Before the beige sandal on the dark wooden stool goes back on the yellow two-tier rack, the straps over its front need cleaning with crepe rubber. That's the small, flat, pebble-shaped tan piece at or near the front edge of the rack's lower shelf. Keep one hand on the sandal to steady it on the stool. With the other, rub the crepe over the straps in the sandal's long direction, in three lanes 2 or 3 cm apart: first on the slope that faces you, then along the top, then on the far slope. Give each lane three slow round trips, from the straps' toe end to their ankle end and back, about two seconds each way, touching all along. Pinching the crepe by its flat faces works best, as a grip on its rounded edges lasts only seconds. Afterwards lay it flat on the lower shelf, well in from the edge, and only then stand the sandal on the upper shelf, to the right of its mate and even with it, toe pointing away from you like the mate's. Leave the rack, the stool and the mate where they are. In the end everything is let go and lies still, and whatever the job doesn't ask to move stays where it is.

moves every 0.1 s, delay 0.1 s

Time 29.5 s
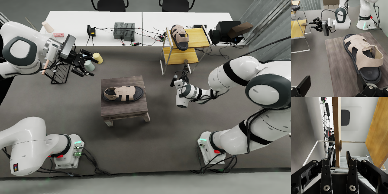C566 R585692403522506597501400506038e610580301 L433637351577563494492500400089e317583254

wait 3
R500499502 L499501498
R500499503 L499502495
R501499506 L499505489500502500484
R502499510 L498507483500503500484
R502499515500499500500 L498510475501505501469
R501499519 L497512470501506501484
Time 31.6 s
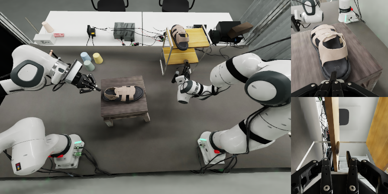C566 R588690411522505598502400504038e612581304 L435653324573565482477500403001e310588246

R497504506 L524514492
R498502503 L520513495
R498500500 L514513498
R498499499 L510515501
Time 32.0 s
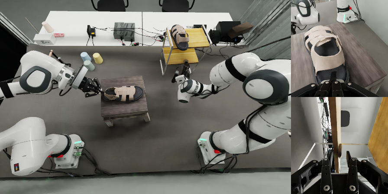C566 R587692413520505598502400505038e612582305 L441657321573566482475502403001e310588249

R498498498 L506516503
R498498498 L504517504
R499498499 L503516504
R500498499 L503516504
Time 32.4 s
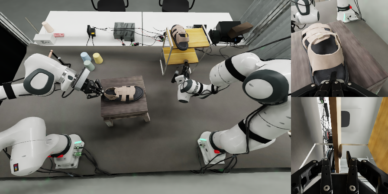C566 R587692413519505598501400505038e612582305 L442660320574565482476502403001e310588251

R501498499 L502518504
R501498499 L501520504
R501498499 L501521503
R501498499 L500522503
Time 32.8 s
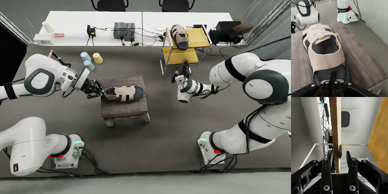C566 R586692413519505598501400505038e612582305 L443660320575564482476501403001e310588251

R501498499 L500522503
R501498499 L500522503
R501498499 L500522503
R501498499 L500522503
R501498499 L500522503499499503500
R501498499 L500522503499499503500
R501498499 L500522503499500503500
R500498499 L500522502499500503500
L500522502499500503500
L500522502499500503500
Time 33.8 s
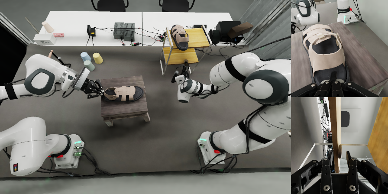C566 R587692413519505598501400505038e612582305 L443660321575564482476501403001e310588252

L500522502499500503500
R501501498 L500522502499499503500
R501501498 L500522502499499503500
R501501498 L500522502499499503500
R501501499 L499522502499500503500
L499522502499500503500
L499522502499500503500e515487505
L499522502499500503500e515487505
R501499501500501500484 L499522502499499503500
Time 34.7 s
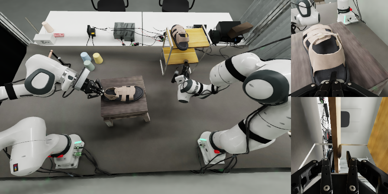C566 R587692413519505598501400505038e612582305 L443660321575563482475502403001e310588252

R501499502500501500484 L499522502499499504500
R502499505500501500482 L499522502499499504500
R502499507 L499522502499500504500
R502500507 L499522502499500504500
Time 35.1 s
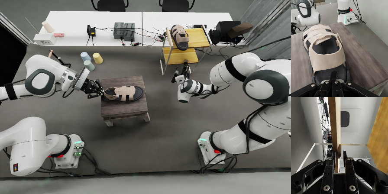C566 R587691413519505598501400505021e612582305 L443660321576563482476502403001e310588252

R500500506 L499522502499500504500
R499500505499500500481 L499522502499500504500
R498500505499500500481 L499522502499500504500
R498500505499500500481 L499522502499499504500
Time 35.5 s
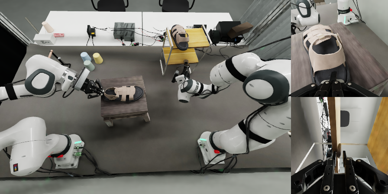C566 R587691413520505598501400505012e612582305 L443660321576563482476502403001e310588252

R499500505 L499522502499499504500
R499501505 L499522502499499504500
R500501504 L498522502499500504500
R500501503 L498522502499500504500
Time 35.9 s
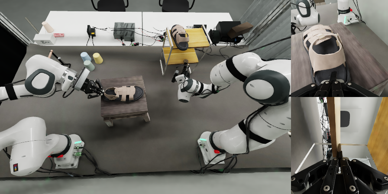C566 R587691414520505598501400505003e612582305 L443660321576563482476502403001e310588252

R500502502 L498522502499500504500
R501502501 L498522502499500504500
R501502501 L498522502499500504500
R501502501 L498522502498499504500
R500500498 L498522502498499504500
R499498495 L498522502498499504500
R497492486 L498522502498499504500
R496487478 L498522502498500504500
R491478466499501500497 L498522502499500504500
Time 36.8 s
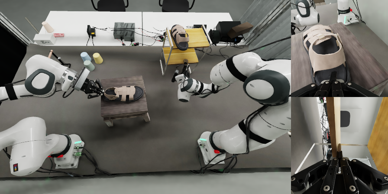C566 R587691414520506598501400506003e612581304 L443660321576563482476502403001e310588252

R488470457498501499497 L498522502499500504500
R481461451494503498497 L498522502499500504500
R476455450490504497497 L498522502498499504500
R468451450485504496497 L498522502498499504500
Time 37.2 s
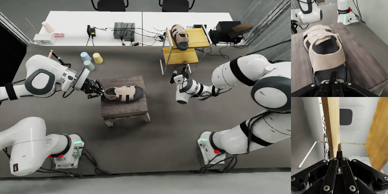C566 R582686406524512597501401512003e613577295 L443660321576563482475502403001e310588252

R463450451482504497497 L498522502498499504500
R463456455483503498497 L498522502498499504500
R465463461484501499497 L498522502498499505500
R467471466485501500497 L498522502498499505500
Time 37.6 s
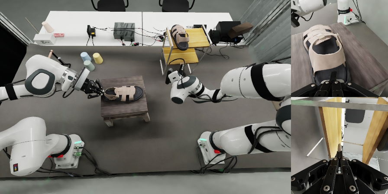C566 R571673392528530591499405531003e615570276 L443660321576563482476502403001e310588252

R479483478490501500497 L498522502498499505500
R478486479490500500497 L498522502498499505500
R476488477489499501497 L498522502498499505500
R470486473486499501497 L498522502498499505500
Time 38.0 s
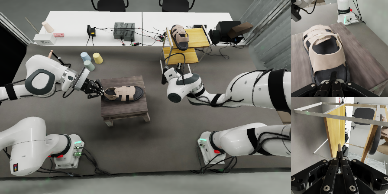C566 R562667385528542586499410544003e617568267 L443660321576563482476502403001e310588252

R476485478490499501497 L498522502498499505500
R475482477491498501497 L498522502498499505500
R474484474490498502497 L498522502498499505500
R471484471488497502497 L498522502498499505500
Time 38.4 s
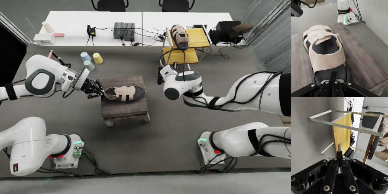C566 R553664379525553581500417555003e618568263 L443660321576563482476502403001e310588252

R478486477492498502497 L498522502498499505500
R477485477492497502497 L498522502498499505500
R476487475490496502497 L498522502498499505500
R471486471488495503497 L498522502498499505500
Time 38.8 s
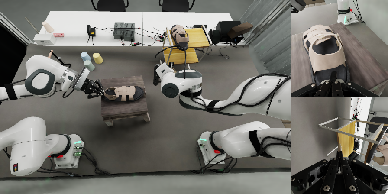C566 R544660372520562576500423564003e619568259 L443660321576563482476502403001e310588252

R478487477491497502497 L498522502498499505500
R478486477492497502497 L498522502498499505500
R478487475491496502497 L498522502498499505500
R474486471489495503497 L498522502498499505500
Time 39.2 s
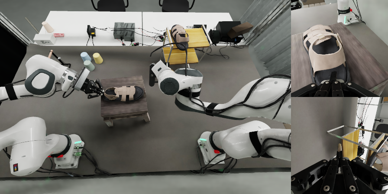C566 R534655365513570570500430571003e620568257 L443660321576563482476502403001e310588252

R481488477491497502497 L498522502498499505500
R481486477491496502497 L498522502498499505500
R481486475491496502497 L498522502498499505500
R477484471490495502497 L498522502498499505500
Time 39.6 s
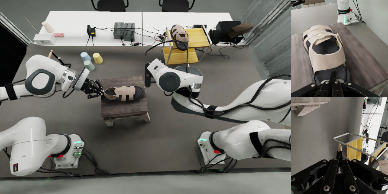C566 R525651358505577564498436577003e621568256 L443660321576563482476502403001e310588252

R484488477492496501497 L498522502498499505500
R485487475492496501497 L498522502498499505500
R484487474491495502497 L498522502498499505500
R480484470490494502497 L498522502498499505500
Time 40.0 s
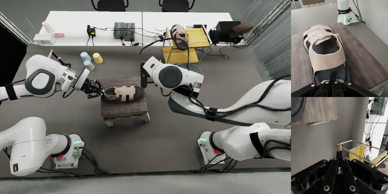C566 R517645352497582558495442581003e621568256 L443660321576563482476502403001e310588252

R486487476492496501497 L498522502498499505500
R485487474492496501497 L498522502498499505500
R483488472491495501497 L498522502498499505500
R479487469489494502497 L498522502498499505500
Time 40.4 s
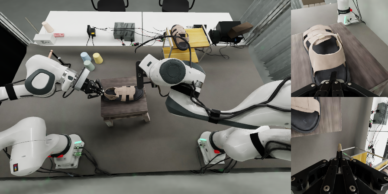C566 R509640345489585552492447585003e622568255 L443660321576563482476502403001e310588252

R486491476491496500497 L498522502498499505500
R483494475491496500497 L498522502498499505500
R479498472490496500497 L498522502498499505500
R475500470489495500497 L498522502498499505500
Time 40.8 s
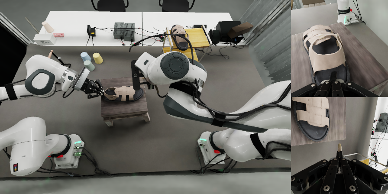C566 R502634337482587546489452587003e622568255 L443660321576563482476502403001e310588252

R470505468488495499497 L498522502498499505500
R468511469488496498497 L498522502498499505500
R468515471489497497497 L498522502498499505500
R477516479491498497497 L498522502498499505500
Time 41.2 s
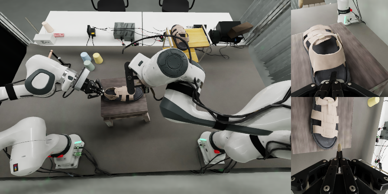C566 R494632329477590538485458589003e621568257 L443660321576563482476502403001e310588252

R480517482491499497497 L498522502498499505500
R484517483492500497497 L498522502498499505500
R486517483492500497497 L498522502498499505500
R487517483492501496497 L498522502498499505500
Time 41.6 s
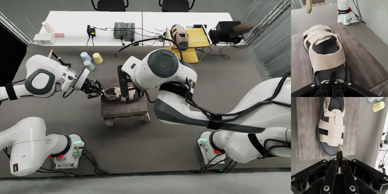C566 R488634325476591534482462591003e617568260 L443660321576563482476502403001e310588252

R490516485493501496497 L498522502498499505500
R492516487494502497497 L498522502498499505500
R494517488494502497497 L498522502498499505500
R495518489494502497497 L498522502498499505500
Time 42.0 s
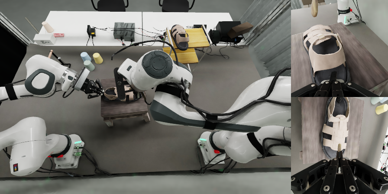C566 R485635322476592531481464591003e615568262 L443660321576563482476502403001e310588252

R495518489494502497497 L498522502498499505500
R496517491495502497497 L498522502498499505500
R497517492495502497497 L498522502498499505500
R498515493496503498497 L498522502498499505500
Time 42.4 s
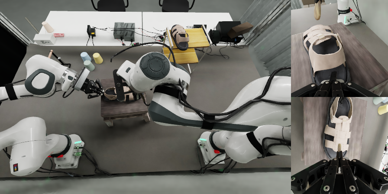C566 R484637321476593530480466592003e614568263 L443660321576563482476502403001e310588252

R498513493496503498497 L498522502498499505500
R498512493496503498497 L498522502498499505500
R498512493496502498497 L498522502498499505500
R498512494496502498497 L498522502498499505500
